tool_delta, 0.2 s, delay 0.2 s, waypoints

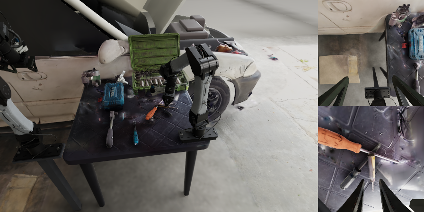R 48 686 863, -13 99 0, 15 2 99, 34. L -650 420 782, -5 90 43, 99 0 12, 92. Camera 730, 0 64 77, 100 0 0

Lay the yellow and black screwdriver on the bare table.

R496501507500497496499 L500500500500500500500
